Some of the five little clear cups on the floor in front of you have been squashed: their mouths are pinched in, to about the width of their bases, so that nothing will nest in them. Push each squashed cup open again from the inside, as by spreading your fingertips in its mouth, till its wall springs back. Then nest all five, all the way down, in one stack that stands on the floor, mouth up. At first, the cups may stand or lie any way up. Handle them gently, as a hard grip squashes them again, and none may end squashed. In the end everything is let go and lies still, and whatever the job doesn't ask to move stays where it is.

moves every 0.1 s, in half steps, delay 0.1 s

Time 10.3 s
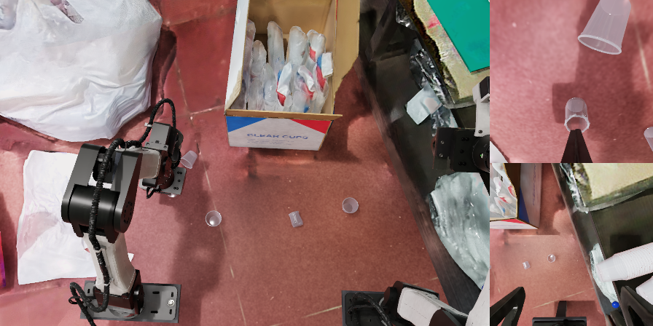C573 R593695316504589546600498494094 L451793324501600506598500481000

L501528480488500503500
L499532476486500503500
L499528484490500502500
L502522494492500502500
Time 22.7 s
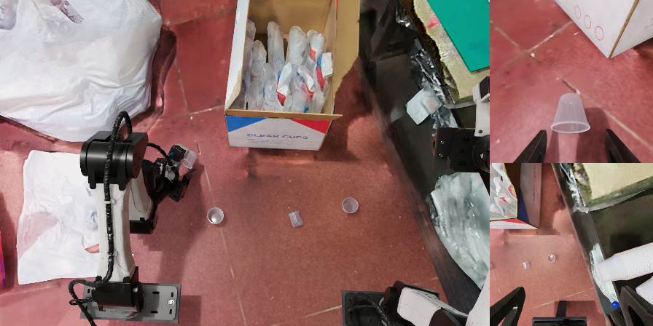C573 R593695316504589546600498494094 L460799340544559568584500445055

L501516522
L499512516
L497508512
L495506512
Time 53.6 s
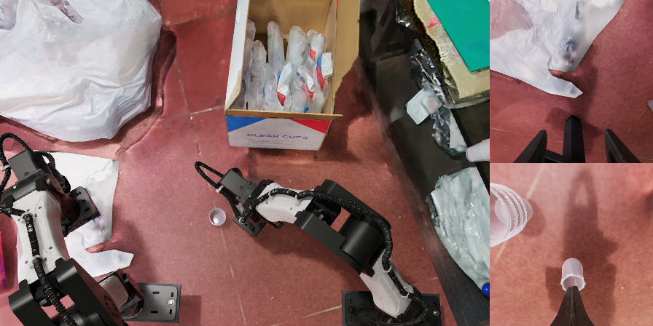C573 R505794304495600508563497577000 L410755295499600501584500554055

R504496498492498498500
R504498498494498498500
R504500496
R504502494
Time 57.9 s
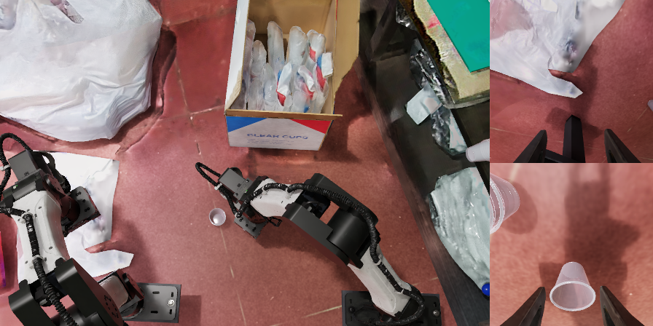C573 R506800303501600500562500578053 L410755295499600501584500554055

R496496502502500502481
R496494502502500502489
R496494502
R496494502
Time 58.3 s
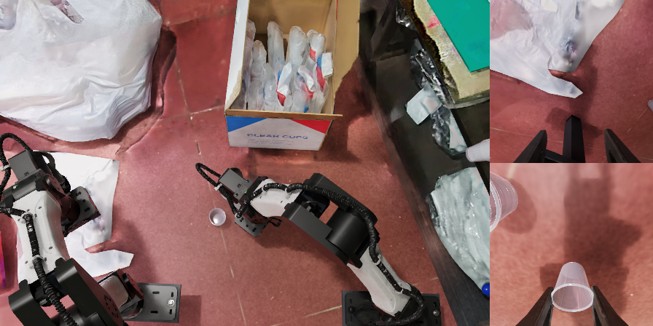C573 R507800303501600500562500578037 L410755295499600501584500554055

R496494502
R496468502
R496440502
R494406498502496502500
R492374496502494502500
R460370500502490502500
R432382501500486500500
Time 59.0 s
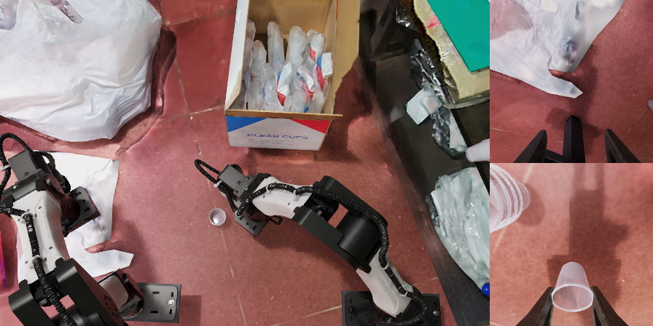C573 R506791303500600500562500578036 L410755295499600501584500554055

R406410501502484500500
R404436495500484500500
R425476492498488496500
R447506491496492492500
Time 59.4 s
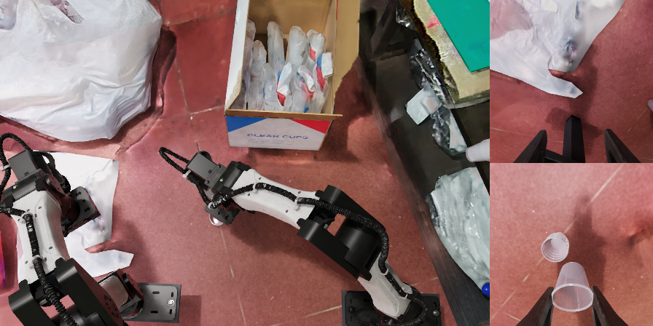C573 R486775308491599506556500583036 L410755295499600501584500554055

R477522485493494488500
R491526482493496488500
R499522482494496490500
R501520484496498490500
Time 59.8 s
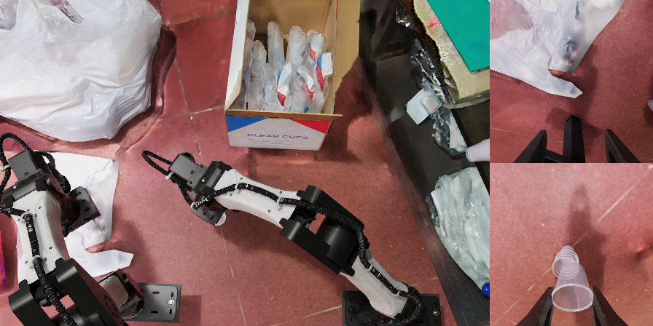C573 R480779307493600505553500585036 L410755295499600501584500554055

R501510486496498492500
R501502488498498494500
R503498488
R503496490
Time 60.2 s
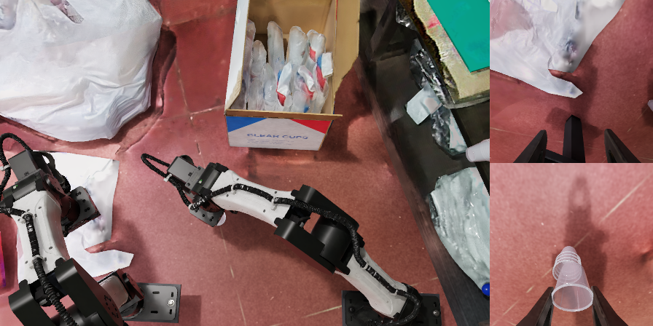C573 R480781307495600504553500585036 L410755295499600501584500554055

R503496490
R503496490
R502496490
R502498494
hold
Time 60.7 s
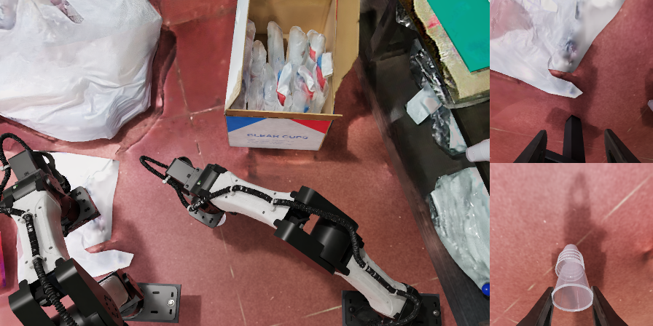C573 R480781306496600503552500586036 L410755295499600501584500554055

R504502502
hold
hold
hold
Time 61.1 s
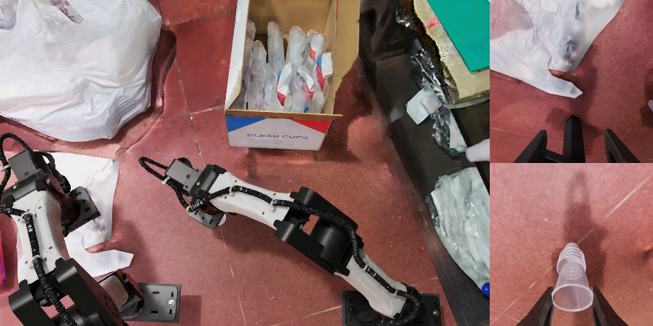C573 R480781305496600503552500586036 L410755295499600501584500554055

R508512496498500496500
R515522489496500494500
R513520489496500494500
R511516489498500494500
R512512491
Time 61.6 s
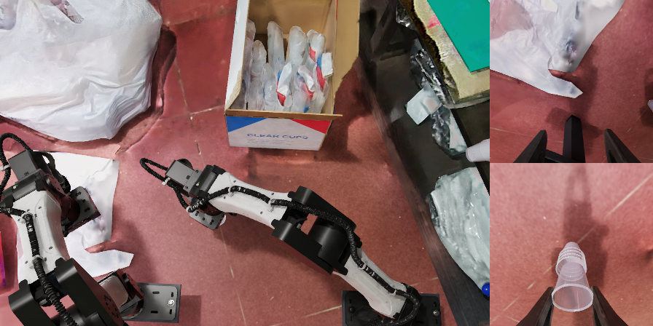C573 R481782305498600502552500586036 L410755295499600501584500554055

R510510492
R510508492
R510508492
R510510492
R510510492
R511518489496500494500
R515524487496500494500
R510532492496500494500
R502532498496500494500
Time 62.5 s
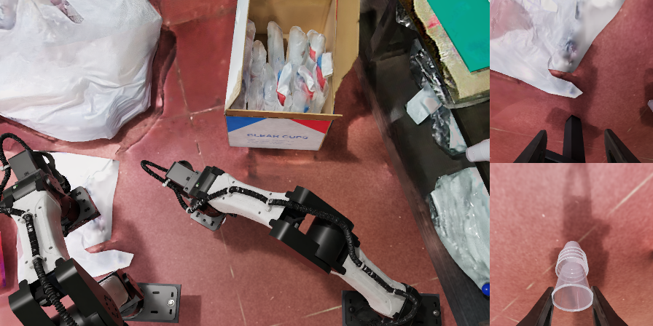C573 R482785304500600501552500586036 L410755295499600501584500554055

R496530502
R490522506
R486508509
R483500511502500504500
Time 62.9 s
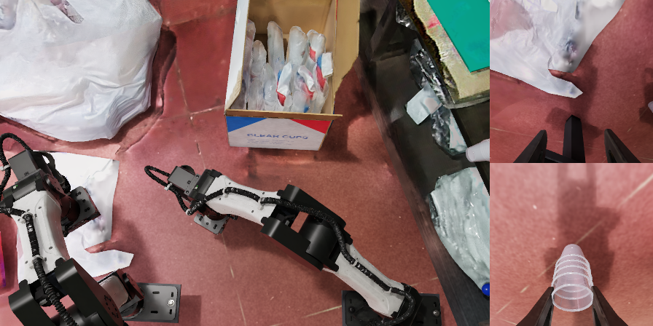C573 R484791303505600498551500586036 L410755295499600501584500554055

R483498511502500504528
R484498509502500504528
R490498506502500502516
R490496506
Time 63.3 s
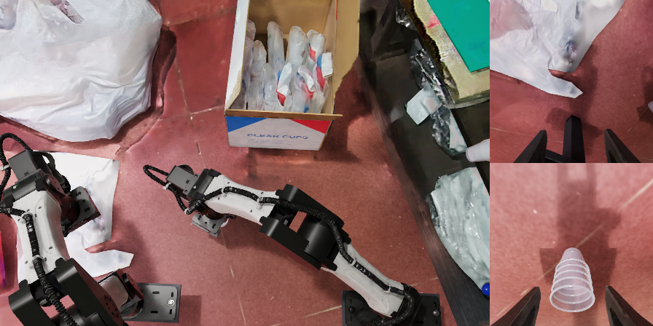C573 R483791303504600498551500586063 L410755295499600501584500554055

R488494507
R488494507
R490460504
R494430502502500504500
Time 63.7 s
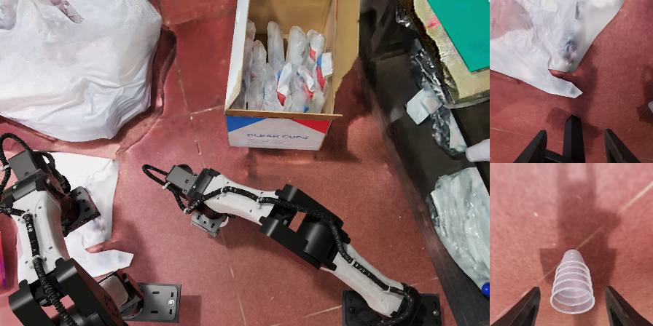C573 R482791304504600498552500586064 L410755295499600501584500554055

R498398500504500508500
R496370502507500514500
R502354500509500518530
R516360491509500518530
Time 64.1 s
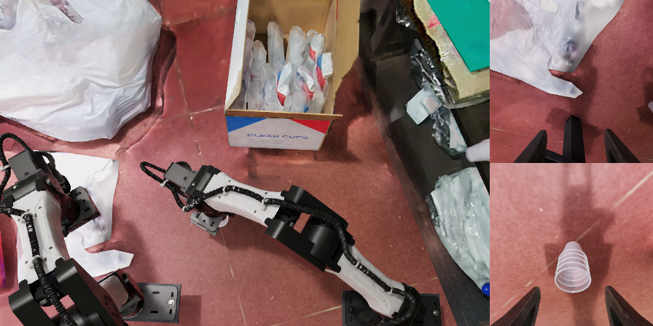C573 R482783304502600499552500586071 L410755295499600501584500554055

R537416480504500508516
R551470471498500498500
R539496478
R521494489
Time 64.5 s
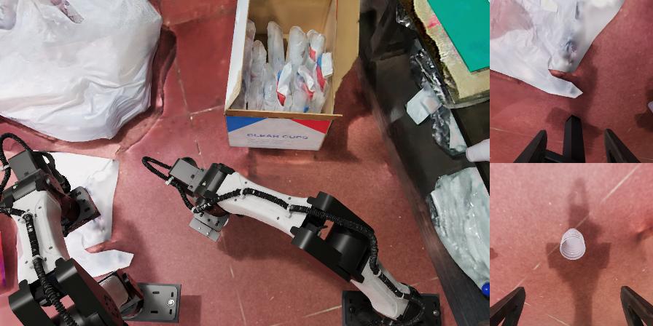C573 R486772301499600501552500586094 L410755295499600501584500554055

R504480500
R500476502504500506500
R500476502504500506500
R500478502504500506500
R500476502504500506500
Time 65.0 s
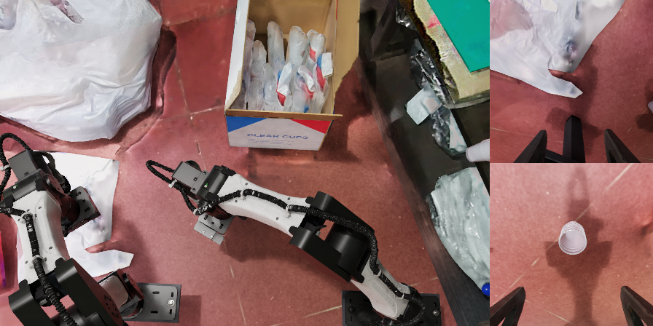C573 R488773300501600500552500586094 L410755295499600501584500554055

R496478502504500506500
R494486504
R496496502
R498504500
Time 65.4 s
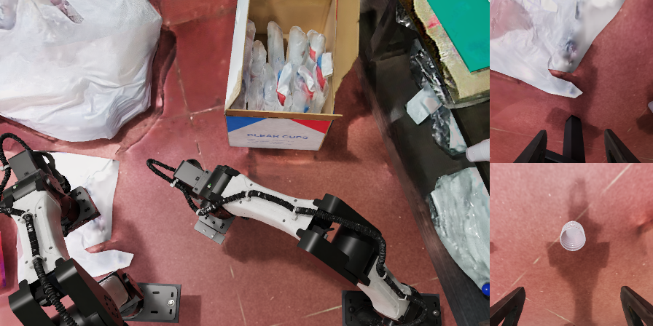C573 R487770300499600501552500586094 L410755295499600501584500554055

R498506500
R498504502
R498504502
hold
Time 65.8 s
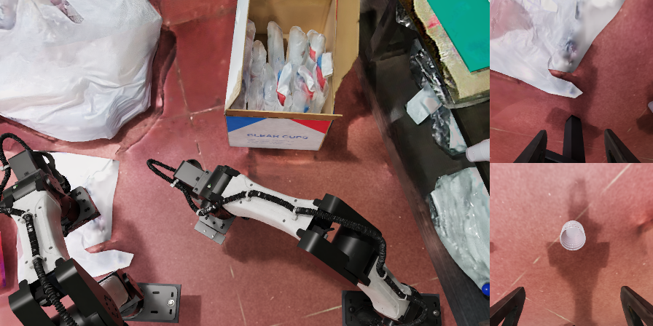C573 R488770300499600501552500586094 L410755295499600501584500554055

hold
hold
hold
hold
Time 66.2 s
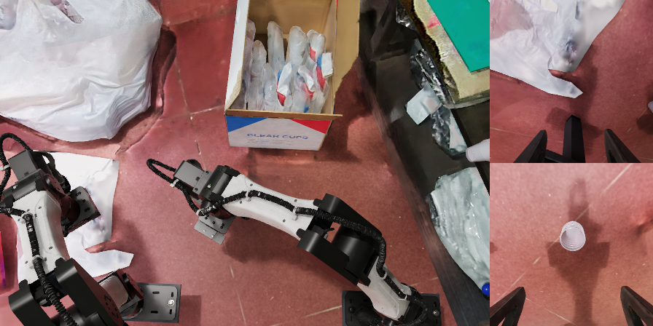C573 R487770300499600501552500586094 L410755295499600501584500554055

hold
hold
hold
hold
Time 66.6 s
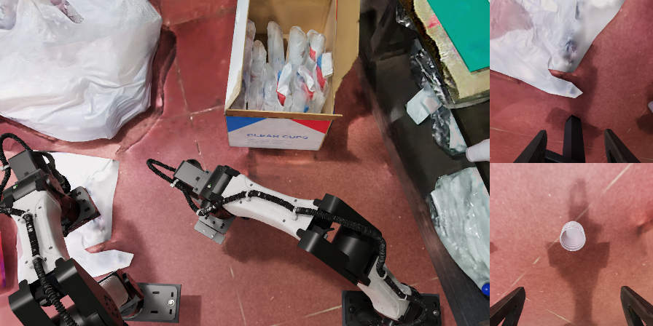C573 R487770300499600501552500586094 L410755295499600501584500554055

done
